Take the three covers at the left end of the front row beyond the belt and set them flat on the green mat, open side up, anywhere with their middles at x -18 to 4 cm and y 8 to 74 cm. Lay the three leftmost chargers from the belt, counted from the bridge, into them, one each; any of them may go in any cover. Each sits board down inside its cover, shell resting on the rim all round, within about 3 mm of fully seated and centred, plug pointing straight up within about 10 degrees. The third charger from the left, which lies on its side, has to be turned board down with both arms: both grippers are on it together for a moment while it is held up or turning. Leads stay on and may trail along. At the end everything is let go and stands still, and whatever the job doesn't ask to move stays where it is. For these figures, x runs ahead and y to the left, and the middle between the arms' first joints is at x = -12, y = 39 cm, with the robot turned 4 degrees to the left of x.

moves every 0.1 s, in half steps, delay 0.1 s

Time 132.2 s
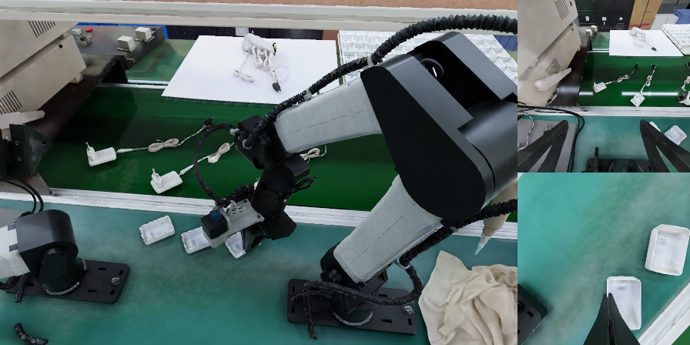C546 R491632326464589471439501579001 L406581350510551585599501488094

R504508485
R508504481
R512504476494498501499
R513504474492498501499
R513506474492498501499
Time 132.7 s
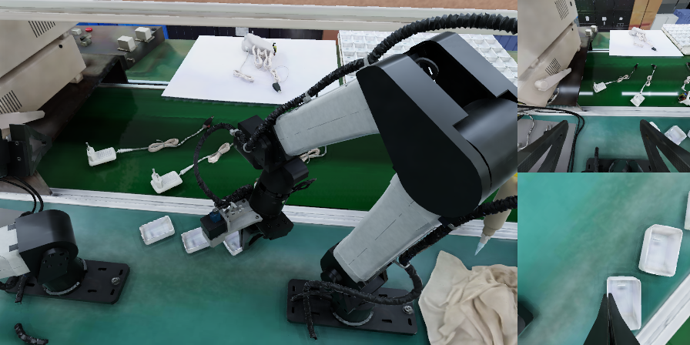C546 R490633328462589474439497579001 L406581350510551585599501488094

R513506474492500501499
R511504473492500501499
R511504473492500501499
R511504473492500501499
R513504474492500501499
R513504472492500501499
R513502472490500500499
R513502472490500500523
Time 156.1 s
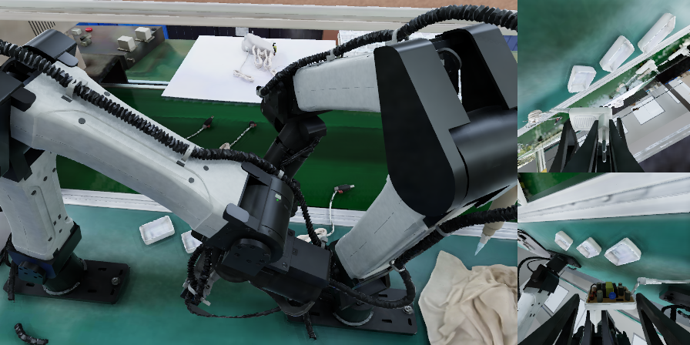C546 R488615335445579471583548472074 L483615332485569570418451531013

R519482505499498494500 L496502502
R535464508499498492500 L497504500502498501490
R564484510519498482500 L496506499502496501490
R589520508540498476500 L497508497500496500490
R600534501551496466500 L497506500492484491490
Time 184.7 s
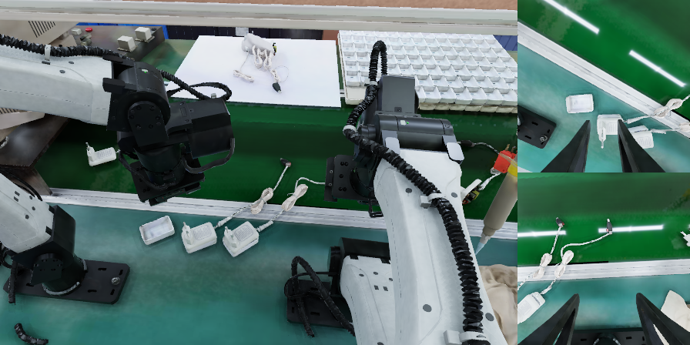C546 R537609343506586551599499490074 L455616351489593534592497539036

L394494620515518504500
L406490619515520497500
L404484618521522496500
L402478621523524498500
L395468629525524497500
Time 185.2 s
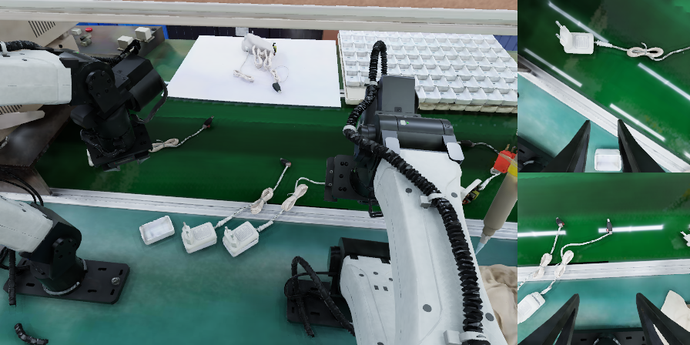C546 R537609343506586551599499490074 L427619373482592535590501544036

L392460639527526499500
L391474631523524500500
L397482627520522501500
L444492594518522497500
L487498564515520497500
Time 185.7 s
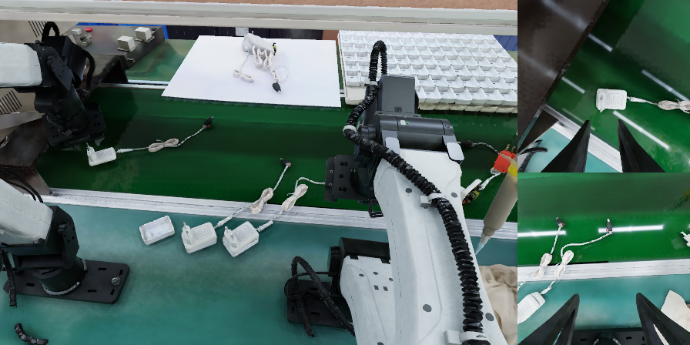C546 R537609343506586551599499490074 L399622390481591536590502544036

L510490544517514498500
L511486537516506500500
L512490517507504498500
L514496501500504497500
L516494500
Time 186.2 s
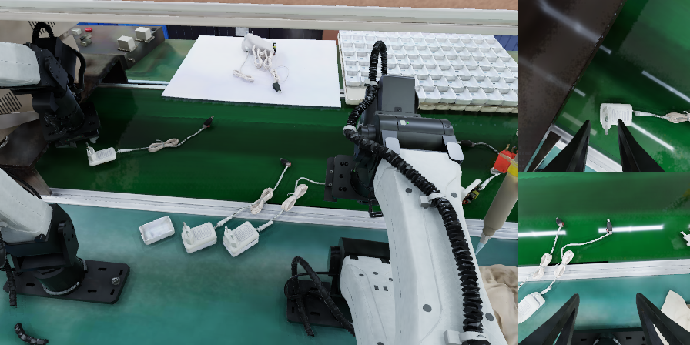C546 R537609343506586551599499490074 L397624394481590538591502541036

L516494500
L516494500
L514494501
L514494501
L514492501
L514494501
L514492501
L514494501
L514494501
L514494501
L514494501
L514494501
L513494500
L507492501
L504492501
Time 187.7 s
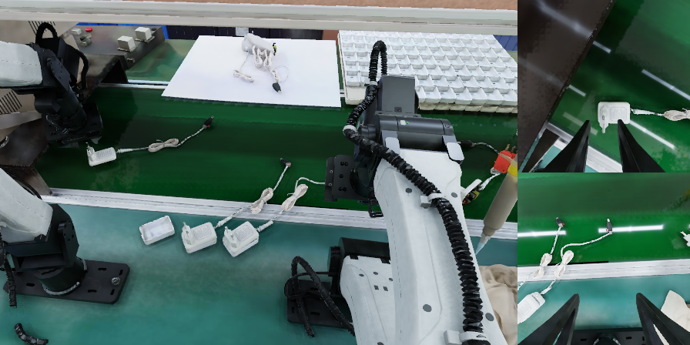C546 R537609343506586551599499490074 L398624394482591538592502539036

L503492503
L505492504
L505492504
L505492504
L505492504
L505492504
L502492504
L502492504
L502492504
L500492503
L492492519519500502500
L485494534533502506500
L485512531529502506500
L486522533522502505500
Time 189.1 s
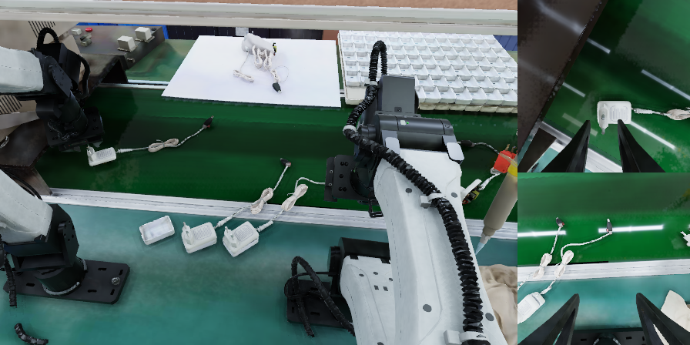C546 R537609343506586551599499490074 L399627393482590540592501538036

L494512536519500502500
L500512531514498501500
L500514513506498499500
L498514499498498499500
L500510497
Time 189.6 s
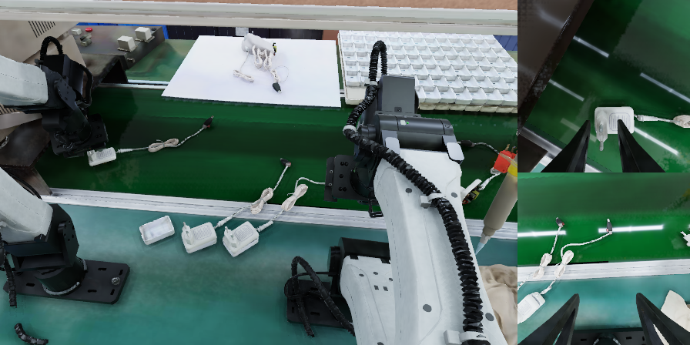C546 R537609343506586551599499490074 L399630394482588543593500537036

L498508499
L497508500
L497508500
L497508500
L497508500
L497508500
L497506500
L497502503
L498498506
L499498507
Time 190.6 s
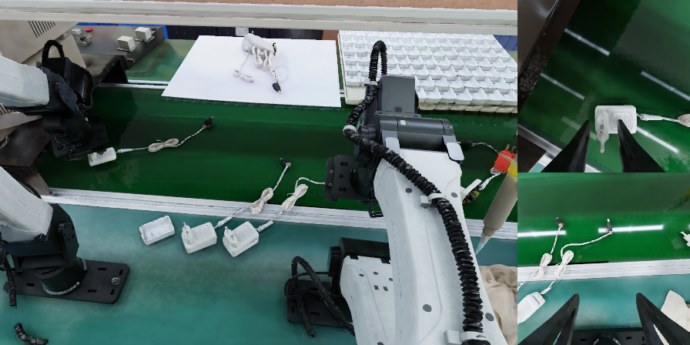C546 R537609343506586551599499490074 L399632393482589542593501537036

L499498507
L499498507
L498496506
L498496506
L498496506503498500465
L499496507503498500465
L499496507503498500486
L499496507503498500488
L498496506503498500488
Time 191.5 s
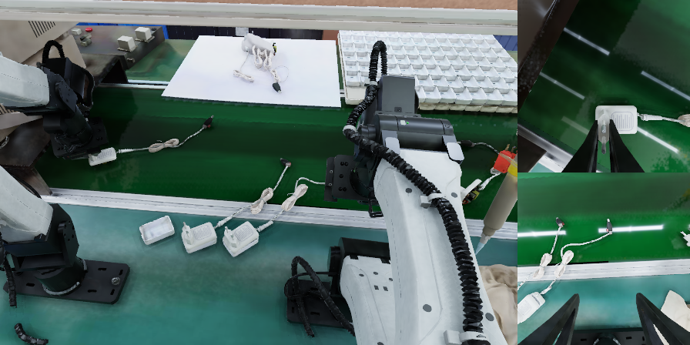C546 R537609343506586551599499490074 L399632393482589542593501538013

L498496506503498500488
L495456509507496501490
L494416513510492500490
L524400486509486502490
L554392462509482502490
L581432413497480503490
L582472376485476506490
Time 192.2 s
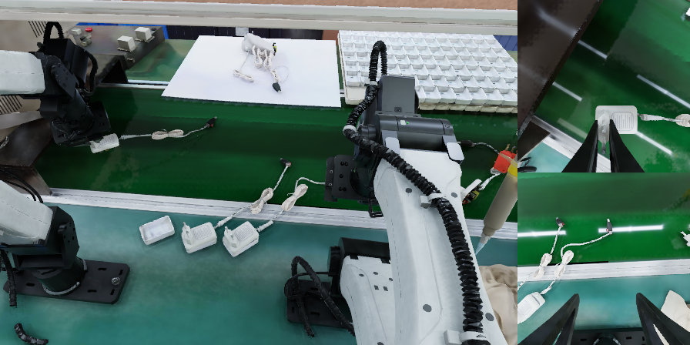C546 R537609343506586551599499490074 L406621392483587545592498539013

L573488366484472507490
L564490361488470508490
L556478368495470506490
L554464376502472504490
L544466376503474505490
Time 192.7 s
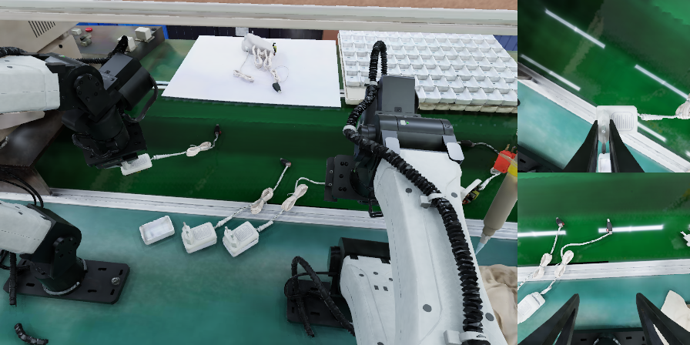C546 R537609343506586551599499490074 L430618370484591539592499540013

L537468378507476508490
L527474375505482504490
L517482375502488504490
L494504418502484504490
L479524462503480505490
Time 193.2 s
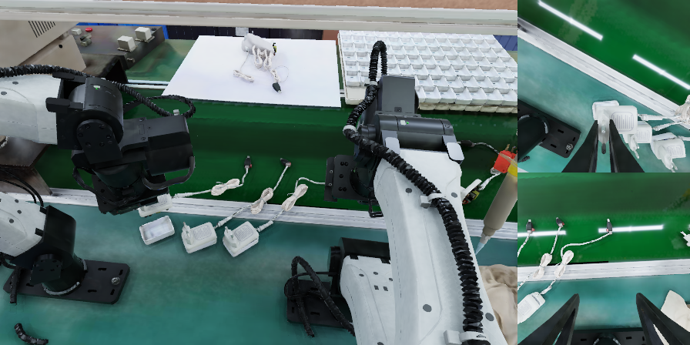C546 R537609343506586551599499490074 L445617343488592538594498535013

L467524499505480507490
L468520508508488509490
L482504509509494505490
L487498510507496503490
L487496510508498506490
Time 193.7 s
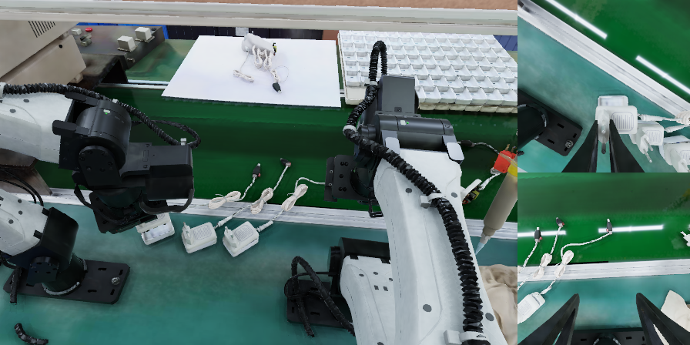C546 R537609343506586551599499490074 L443621340484591537591498542013

L484494510508500506490
L484494510507500508490
L484494510507500508490
L482494509507500508490
L482494509508500506490
L482492509508500506490
L482492509508500506490
L484492510508500506490
L484492510508500506490
L484492510508500506490
L488498521509496508490
L492504529514494509490
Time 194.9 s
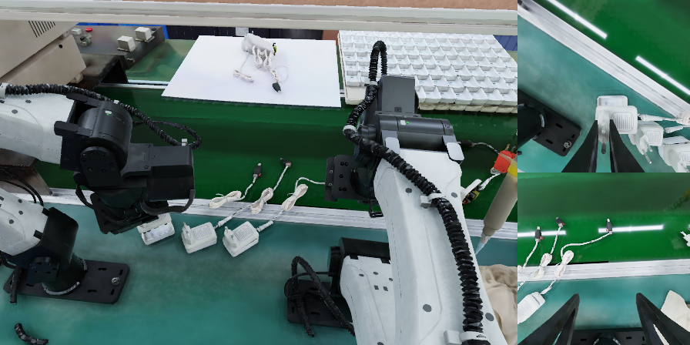C546 R537609343506586551599499490074 L443622340484591537590498543013

L493508528512496507490
L492510522512498504490
L494510508505500504490
L495510496500502503490
L495506496
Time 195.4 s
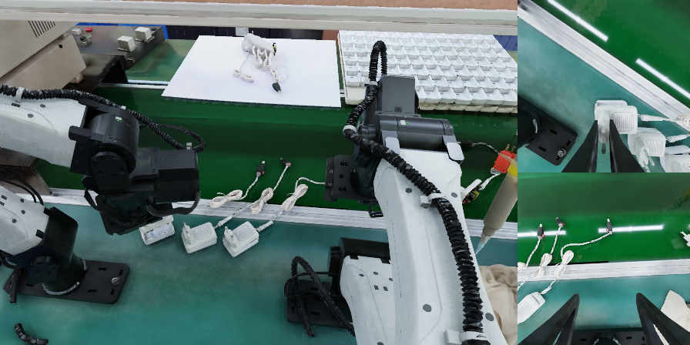C546 R537609343506586551599499490074 L443624342482590539590498545013

L493502497
L491500498
L491500498
L491500498
L491500498
L491500498
L491500498
L491500498
L491498498
L493498499
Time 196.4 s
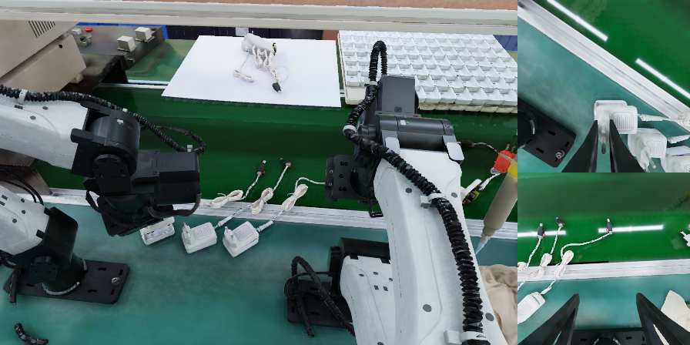C546 R537609343506586551599499490074 L443625342483590539590498545013

L493498499
L493498499
L492498501
L492498501
L492498501
L493498499
L493498499
L493498499
L493498499
L492498501
L492498501
L493498499
L493498499
L493498499
L493500499
L491502498
L493504499
L493504499
L494502501
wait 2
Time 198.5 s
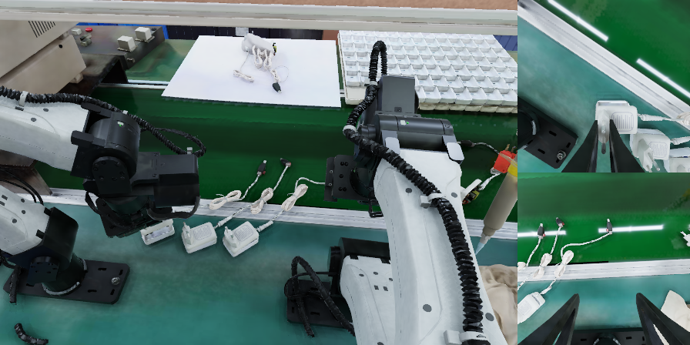C546 R537609343506586551599499490074 L442625341482590539590499544013

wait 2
L497502500499502502490
L497504500499504502490
L499504502
L500504500500500500490
L504502501
L504502501
L504502501
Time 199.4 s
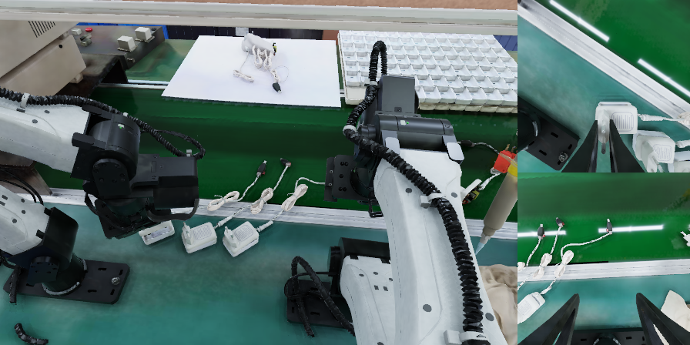C546 R537609343506586551599499490074 L441626341481590539590500544013

L504502501
L504502501
L504502501
L506500502
L506500502
L506500502
L506500502
L506500502
L506500502
L504500501
L504500501
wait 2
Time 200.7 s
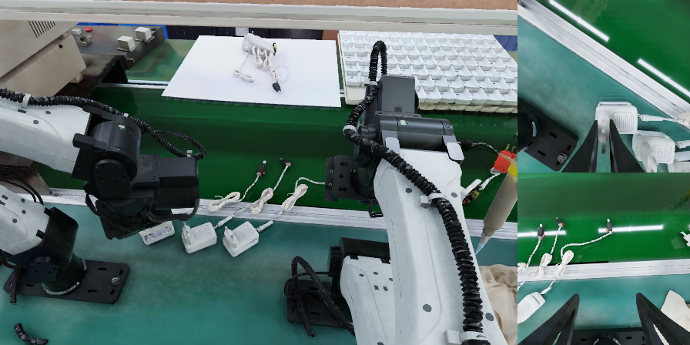C546 R537609343506586551599499490074 L442626341481590539590500544013

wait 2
L500502500
L502504501
L502506501
L500508500
L500510500
L500510500
L500510500
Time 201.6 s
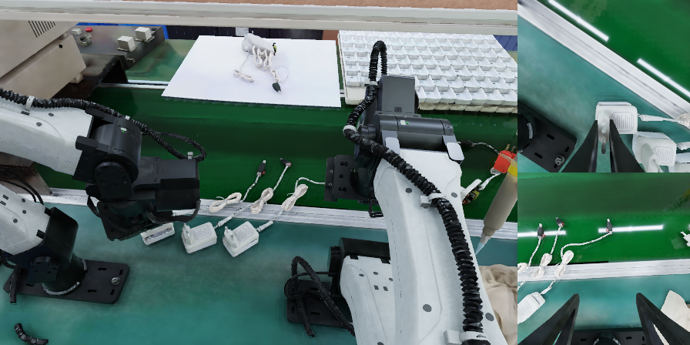C546 R537609343506586551599499490074 L442628341481590539590499544013

L500508500
L500508500
L502510501
L500510500
L500510500
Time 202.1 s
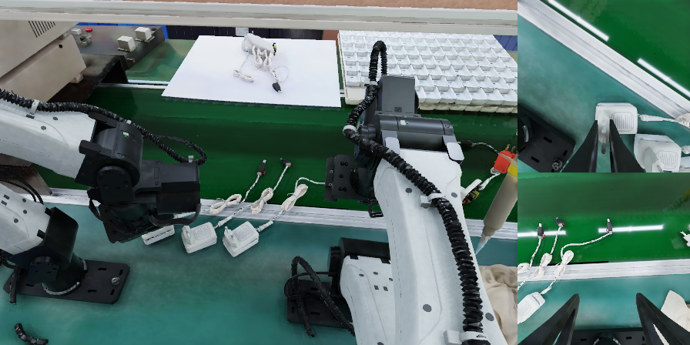C546 R537609343506586551599499490074 L442629341481590539590499544013

L500506500
hold
hold
hold
hold
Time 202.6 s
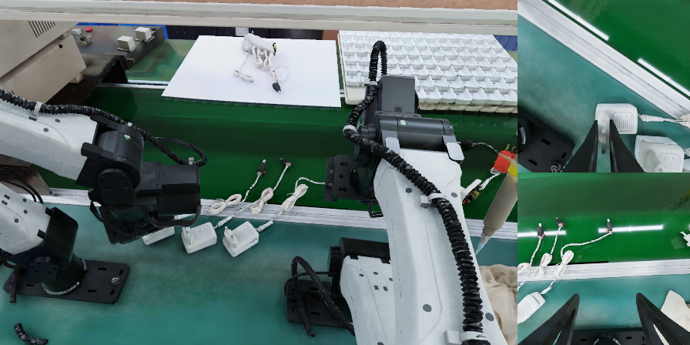C546 R537609343506586551599499490074 L442630341481590539590499544013

hold
L500502500500502500524
L500502500500502500524
L500502500500500500519
hold
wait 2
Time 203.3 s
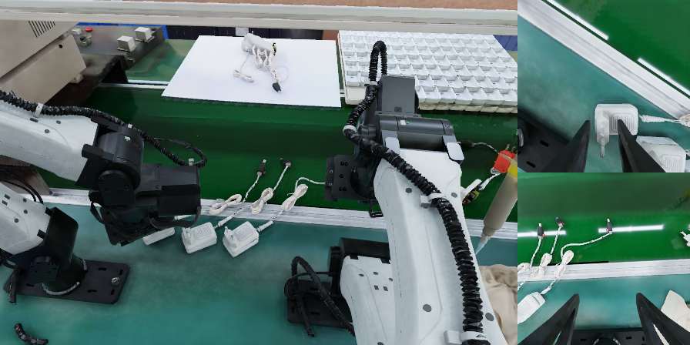C546 R537609343506586551599499490074 L442631341482590539590499544036

L494462498499500502500
L489428494496502505500
L495396496487502497500
L500382497479504491500
L494408495468504489500
L490436487461506491500
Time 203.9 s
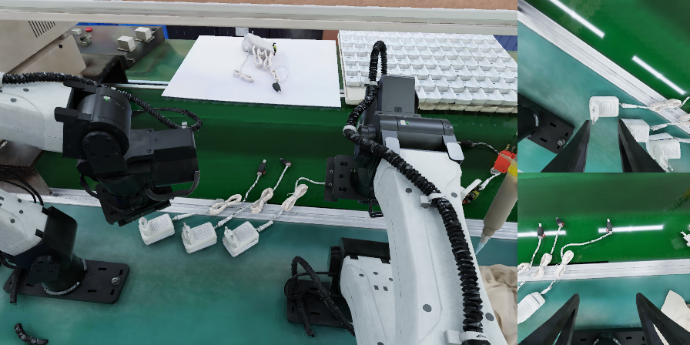C546 R537609343506586551599499490074 L446617343489593536589494544036

L492460481454508493500
L502466478452508489500
L508466481456508487500
L512468482460508486500
L511472480469508488500
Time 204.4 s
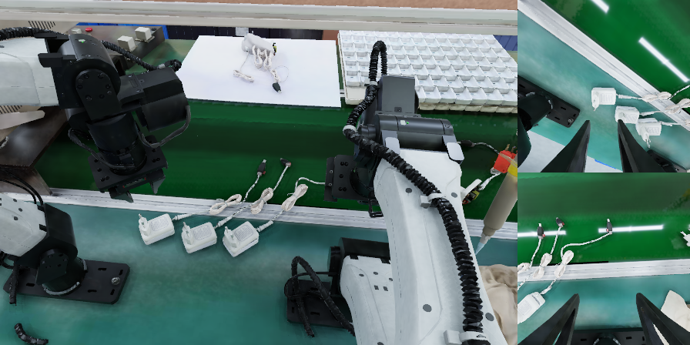C546 R537609343506586551599499490074 L446611344494599515589498546036

L510474482473506489500
L507488482482506493500
L505498484488504496500
L505498484493502497500
L504498485493500497500
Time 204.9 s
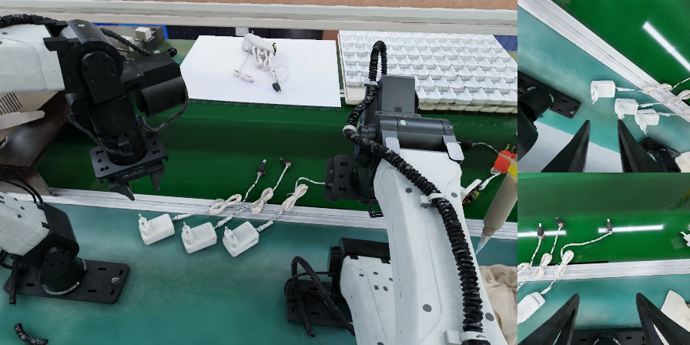C546 R537609343506586551599499490074 L447610343498600505590499544036

L503498487493500497500
L502498488493500497500
L502498488494500498500
L502498488494500498500
L502498488494500498500
L502498488494500498500
L502498488494500498500
L502498488494500498500
L502498488494500498500
L502498488494500498500
L500498490
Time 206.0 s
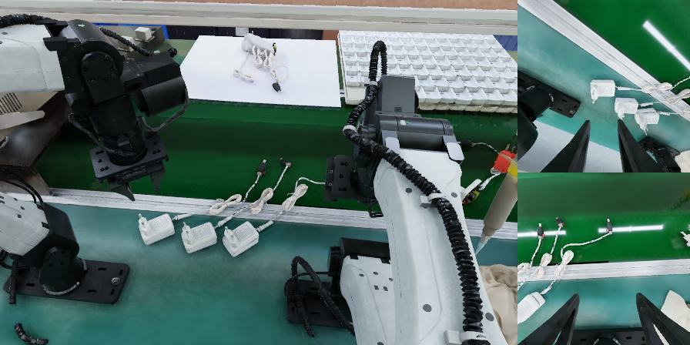C546 R537609343506586551599499490074 L447610343499600505590499544036

L499498492
L498498493
L498498496
L498498496
L498498496
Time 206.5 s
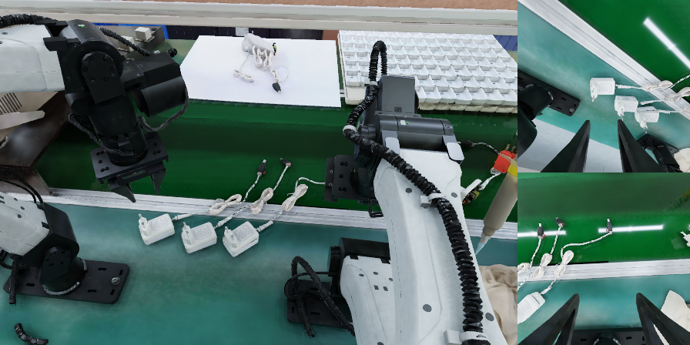C546 R537609343506586551599499490074 L448610342500600503590499544036

L497498497
L497498497
L497498497
L497498497
L497498497
L497498497
L497498497
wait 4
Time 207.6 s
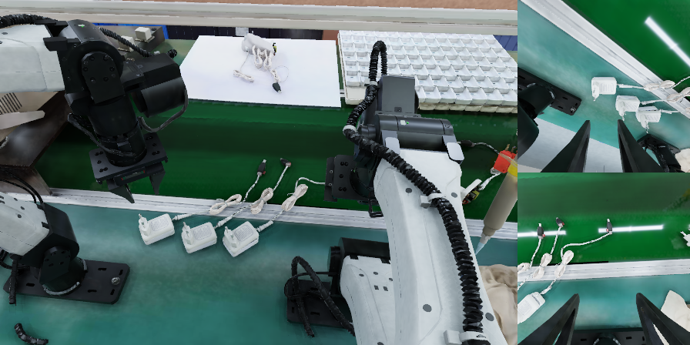C546 R537609343506586551599499490074 L447610341499600502590500544036

hold
hold
hold
hold
hold
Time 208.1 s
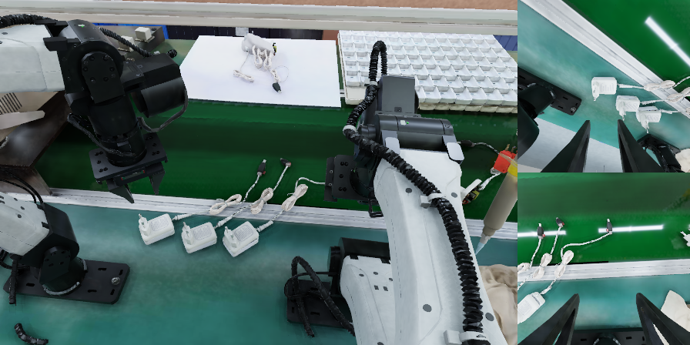C546 R537609343506586551599499490074 L447610341499600502590500544036

done
